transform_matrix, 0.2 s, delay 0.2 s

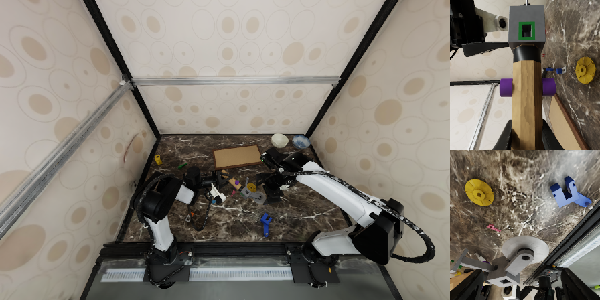R 209 -103 170, -4 30 -95, -97 -23 -3, 81. L 298 37 141, 17 -98 -5, 0 5 -100, 28. Camera -55 64 799, 63 -1 -77, -1 -100 0
right matrix: 0.232 -0.972 -0.039 0.209 -0.925 -0.233 0.299 -0.103 -0.300 -0.033 -0.953 0.170; gripper: 0.081
left matrix: -0.985 -0.004 0.171 0.298 -0.171 0.046 -0.984 0.037 -0.004 -0.999 -0.046 0.141; gripper: 0.028

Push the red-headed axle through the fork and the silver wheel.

right matrix: 0.329 -0.937 0.120 0.231 -0.935 -0.305 0.183 -0.153 -0.135 -0.172 -0.976 0.186; gripper: 0.069
left gripper: 0.000
